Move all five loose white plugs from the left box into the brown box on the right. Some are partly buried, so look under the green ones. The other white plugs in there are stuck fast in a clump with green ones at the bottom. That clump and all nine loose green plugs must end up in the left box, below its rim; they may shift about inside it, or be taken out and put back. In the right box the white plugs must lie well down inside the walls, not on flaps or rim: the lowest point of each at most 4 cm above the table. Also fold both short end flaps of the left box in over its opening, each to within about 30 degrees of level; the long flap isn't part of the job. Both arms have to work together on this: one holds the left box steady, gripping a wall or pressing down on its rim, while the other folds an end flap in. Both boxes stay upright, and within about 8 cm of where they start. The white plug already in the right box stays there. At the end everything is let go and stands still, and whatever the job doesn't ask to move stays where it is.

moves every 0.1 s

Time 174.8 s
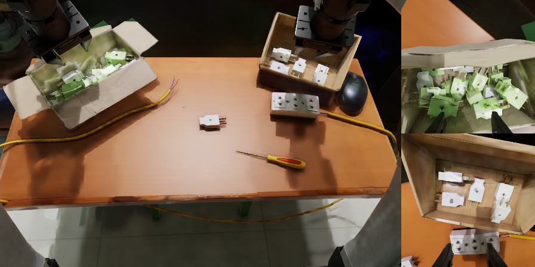C562 R553610353503597525598503478038 L433608348493597522577492563050

L488499499499497504500
L492499500499498503500
L497499499
hold
hold
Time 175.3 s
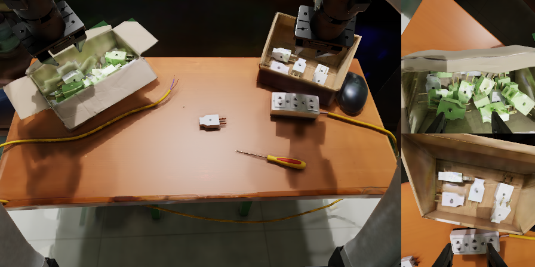C562 R553610353503597525598503478038 L431608348489597521576495565050

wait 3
L496513504500500502500
L491525507500499505500
L487539510500498508500
L484548510499497510500
L485542511500498509500
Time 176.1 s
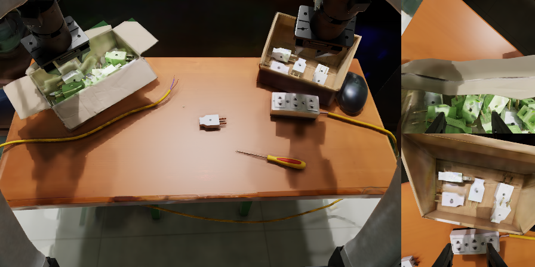C562 R553610353503597525598503478038 L427619349482597517575502566050

L487532512502498508500
L490522511504499506500
L491518509503499505500
L493518505502499504500
L494519503501499504500
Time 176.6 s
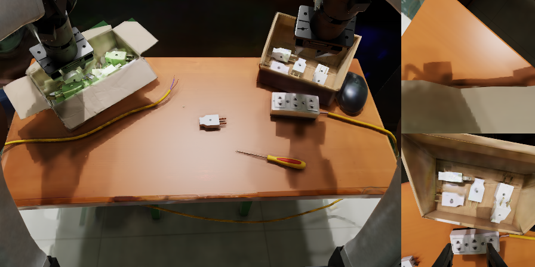C562 R553610353503597525598503478038 L425626352476595519574505567050

L495515500500499503500
L497511500
L498507500
L498506499
L499506499
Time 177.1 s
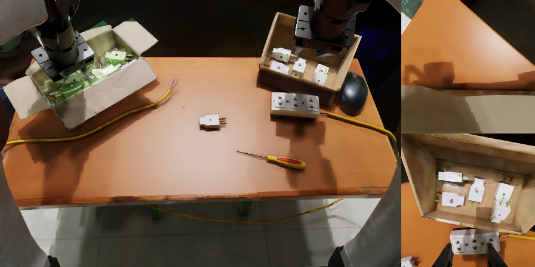C562 R553610353503597525598503478038 L424629352474595519574507567050

L499506499
L499505499
L499504500
L499502500
hold
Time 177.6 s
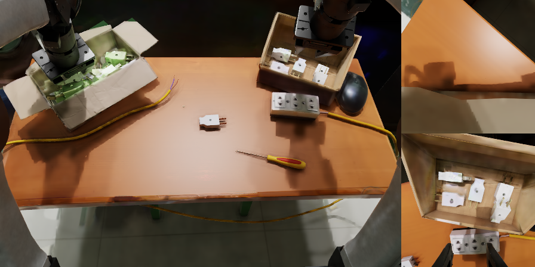C562 R553610353503597525598503478038 L424630352474595519573507568050

hold
hold
L500501500500500500460
L500500500500500500460
L500501499500500500460
L500501499500500500460
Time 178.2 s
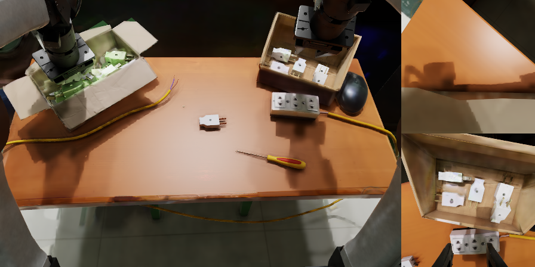C562 R553610353503597525598503478038 L424630352474595519573507568044

L500501499500500500460
L501494498
L502487497
L503478496
L504470496
L506453495
L506437495
L505428495
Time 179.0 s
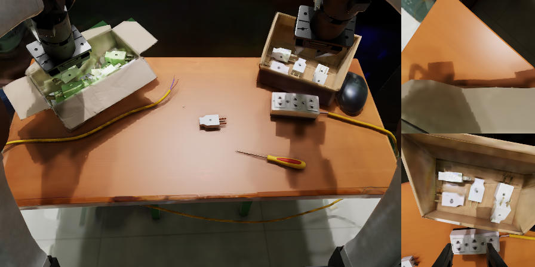C562 R553610353503597525598503478038 L423622352473595517573508568044

L506424493
L507434490
L507445488
L507462487
L507472489
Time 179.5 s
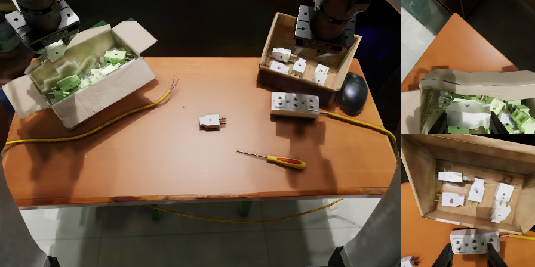C562 R553610353503597525598503478038 L423608352473595517572508569044

L507478491
L507477494
L507477496503502500490
L507477497504502500490
L506478498504501500490
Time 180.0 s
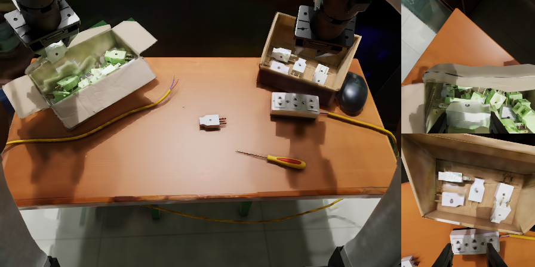C562 R553610353503597525598503478038 L425605351473595517573509568044

L503483499503501500490
L501491500
hold
L500505499
L500505500
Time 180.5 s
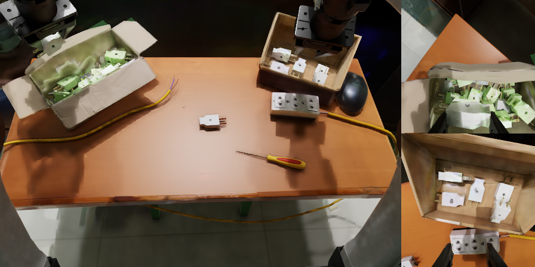C562 R553610353503597525598503478038 L425601350473594519573507568044

L500505500
L500505500
L500505500
L500504500
L500504500
L500504500
L500504500
L517504501500500499490
L534503502
L558502503501501498490
L572502503501501498490
L575501503502500498490
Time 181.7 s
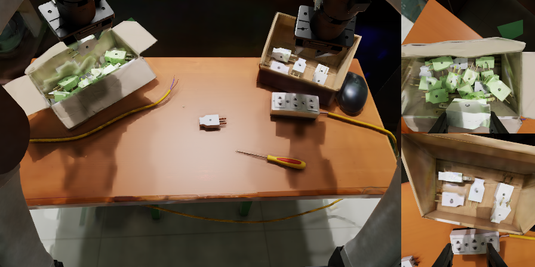C562 R553610353503597525598503478038 L441601351475595521576505564044

L573500503502498498490
L571499502505497496490
L570499502507496495490
L569499502510496494490
L571498505512496493490
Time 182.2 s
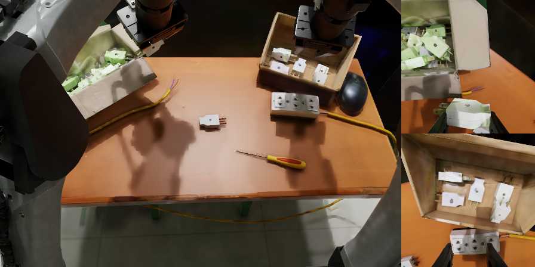C562 R553610353503597525598503478038 L474602351481594528579498561044

L564501508513496493490
L557504511513496492490
L544514512509496495490
L535523512504497498490
L526540511497497501490
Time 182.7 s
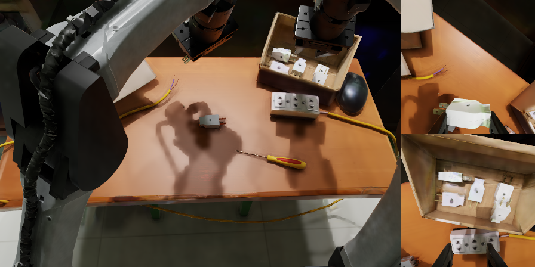C562 R553610353503597525598503478038 L498607352487592537580487559044

L520550509493498503490
L512549505492498504490
L508544500492499504490
L505535498495499502490
L505529499
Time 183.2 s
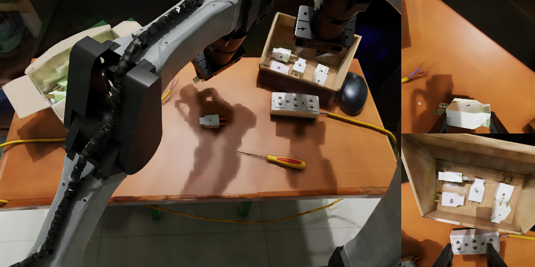C562 R553610353503597525598503478038 L502626354482594529580497561044

L504528499
L504529501
L505519503
L505510504
L505504503502500498528
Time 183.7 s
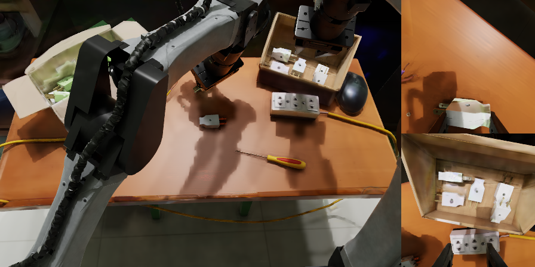C562 R553610353503597525598503478038 L502633353482594529579497561045

L503504501501500499528
L502503499500500499525
L502500500
hold
hold
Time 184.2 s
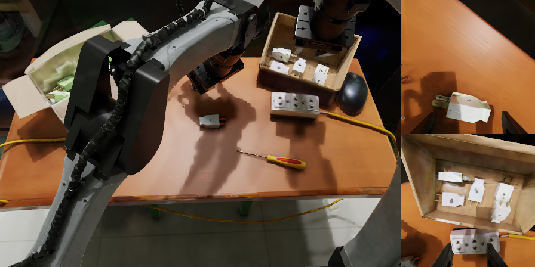C562 R553610353503597525598503478038 L502634354482594529579496561071

hold
hold
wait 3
L501485497
L501471495
R485503506499506501500 L492464490503500501484
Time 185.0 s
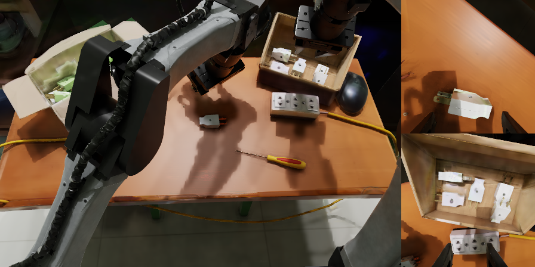C562 R553610353503597525597503478038 L503633353482594528579497561068

R470505512498512503500 L483459486506501502484
R451509520496520505500 L460458475510503505460
R441514521494526505500 L446457473516504507465
R440518512492531505505 L437456474520506509460
R443519502491534504505 L435455481524506509476
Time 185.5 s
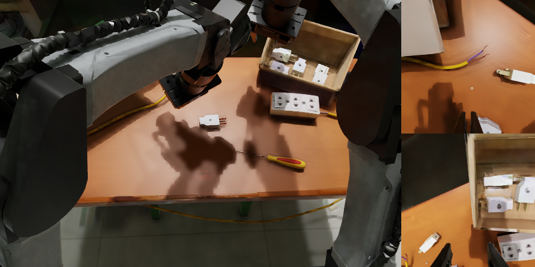C562 R530613363500597523591509459041 L486621334478591535583498556003

R445520487491537503500 L433456486525506510493
R445520479491538502500 L430458485525505512500
R451520475492535501500 L430463483524506513500
R456519477493533501500 L429467480523506514500
R471516483494527499500 L428475478522505515500
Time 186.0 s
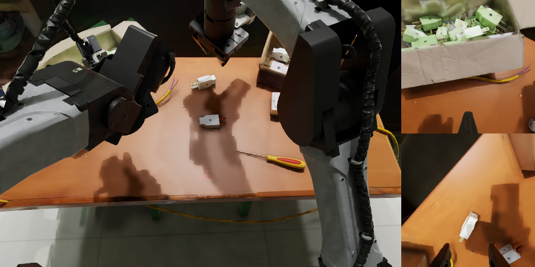C562 R507619358501599515572510431042 L460611321473578556586494550000

R482512488495523498500 L428481477522505515500
R495509492496516497500 L429485476521505516500
R504506493497510497500 L430486476520505516500
R508505495497506496500 L442487483519506516500
R508505496498504496500 L453490490517508515500
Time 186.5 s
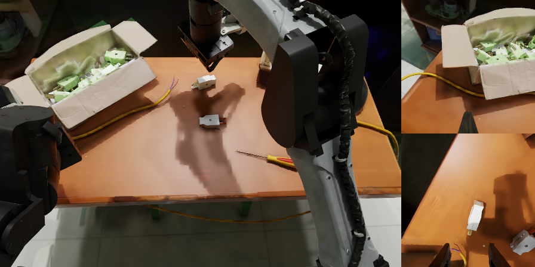C562 R500621356501599512559509420042 L430610305462558572587496549000

R507505496498503496500 L468498503512510512500
R507505496498502496500 L477505512508510509500
R507505497498501496500 L489510525507510506500
R505504497498501497500 L494513533507509505500
R503504498 L496510535508507504500
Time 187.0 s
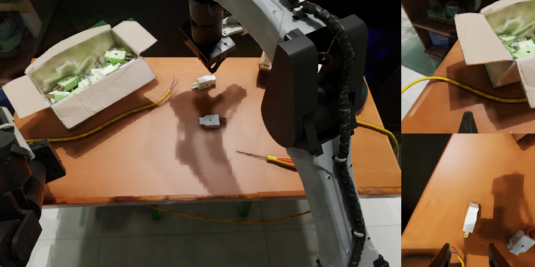C562 R502621355504599511557506418042 L419623305462556574590502544000

R502504499 L494502534511505504500
L494485529515503504500
L495474524516502504500
L495473518514501504500
L495479512510501503500
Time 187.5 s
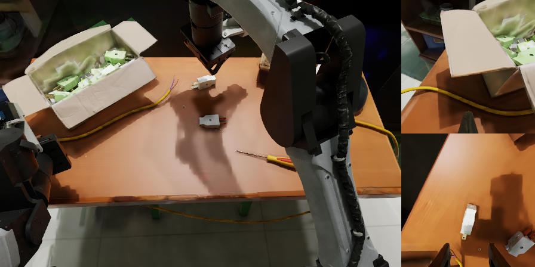C562 R502622355505599510557505418042 L418625311464552578591501542000

L496485508507500502500
L496488507505500502500
L497490506504500502500
L498492504503500502500
L499495503
